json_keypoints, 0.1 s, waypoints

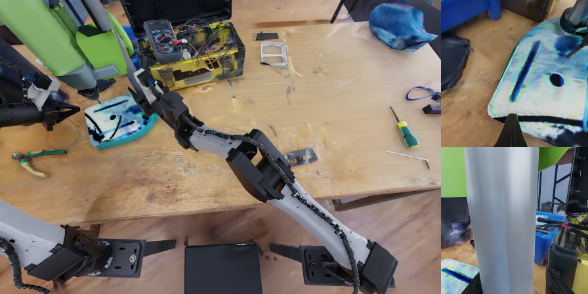R 479 273 111, 65 75 15, 76 -65 0, 57. L 407 475 79, 59 -53 -61, -67 -74 0, 0. Camera 61 -2 557, 43 2 -90, 3 -100 -1
{"right": {"points": [401.6, 183.1, 93.9, 449.8, 298.3, 111.5, 508.5, 247.7, 111.4]}, "left": {"points": [335.8, 538.7, 151.7, 399.9, 467.4, 79.0, 413.3, 482.3, 79.0]}}

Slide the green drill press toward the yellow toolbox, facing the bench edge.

{"right": {"points": [401.2, 187.4, 85.2, 450.8, 302.4, 98.2, 508.7, 251.9, 97.7]}, "left": {"points": [327.9, 547.7, 150.8, 389.2, 475.4, 76.6, 402.8, 490.1, 76.2]}}
